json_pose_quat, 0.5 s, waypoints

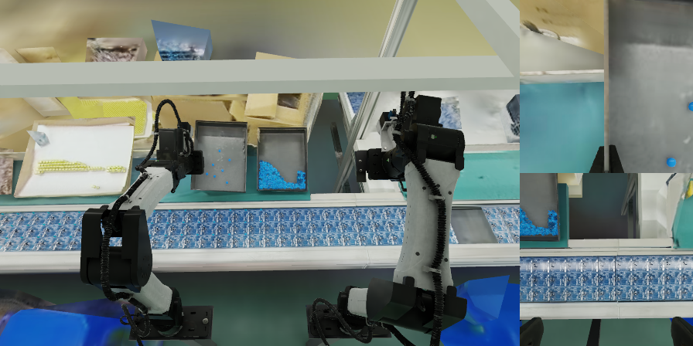R 273 -281 284, 44 -1 -90, -1 -100 1, 94. L 436 197 120, 69 -12 -71, -6 -99 10, 2. Camera -134 -6 866, 57 0 -82, -1 -100 -1
{"right": {"position": [0.273, -0.281, 0.284], "rotation": [0.005, 0.974, -0.002, 0.225], "gripper": 0.094}, "left": {"position": [0.436, 0.197, 0.120], "rotation": [0.059, 0.925, -0.010, 0.375], "gripper": 0.002}}

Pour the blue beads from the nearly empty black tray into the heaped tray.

{"left": {"position": [0.498, 0.123, 0.206], "rotation": [0.059, 0.846, -0.180, 0.498], "gripper": 0.000}}
